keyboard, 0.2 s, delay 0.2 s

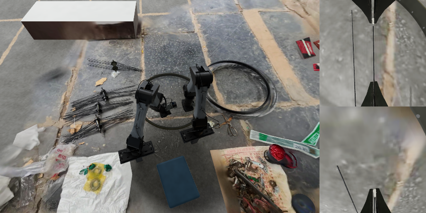R 209 1119 687, 0 100 0, 21 0 -98, 7. L 78 1116 659, 63 77 13, 21 -1 -98, 3. Camera 1143, 0 84 54, 100 0 0

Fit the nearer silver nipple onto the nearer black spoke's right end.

R> a6 s1 x7 L> r1 w1 x3
